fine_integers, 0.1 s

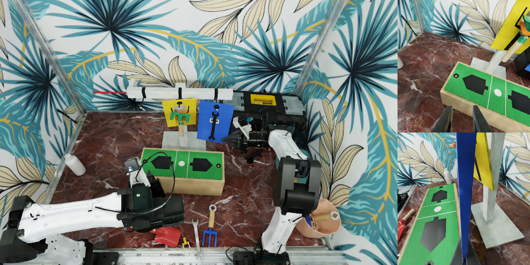R 395 -181 218, 17 96 -22, 97 -20 -13, 4. L 207 93 276, 88 20 -42, 29 -95 15, 28. Camera -108 -64 896, 62 -2 -78, 0 -100 2
39460,-18122,21818,-15689,-11469,-11220,360,20659,9265,27580,-25725,-5124,-16697,2764

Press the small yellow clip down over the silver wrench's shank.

38893,-18224,22204,-15716,-11646,-11350,0,20662,9262,27580,-25717,-5113,-16693,2844
